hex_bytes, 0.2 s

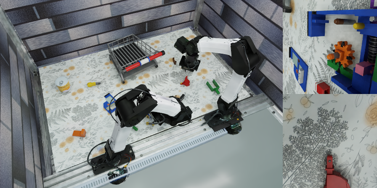R 269 876 809, 10 97 24, 91 0 -41, 24. L 39 888 547, -52 59 62, 50 80 -34, 16. Camera 955, 0 81 59, 100 0 0

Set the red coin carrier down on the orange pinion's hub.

8008038947E77E880ABBE800800800800800800D23
